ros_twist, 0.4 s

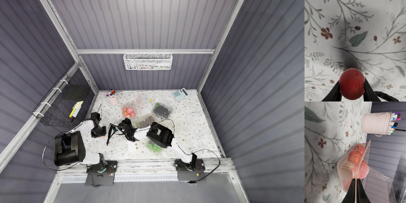R 352 176 60, 90 27 -34, 32 12 94, 4. L 223 363 30, 6 8 -99, 26 -96 -6, 34. Camera -129 -41 889, 63 -1 -78, -2 -100 0

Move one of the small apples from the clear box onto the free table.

right_twist: {linear: {x: 0.000, y: 0.000, z: 0.000}, angular: {x: 0.00, y: 0.00, z: 0.00}}
right_gripper: {position: 0.000}
left_twist: {linear: {x: -0.002, y: 0.001, z: 0.000}, angular: {x: 0.00, y: 0.00, z: 0.00}}
left_gripper: {position: 0.030}
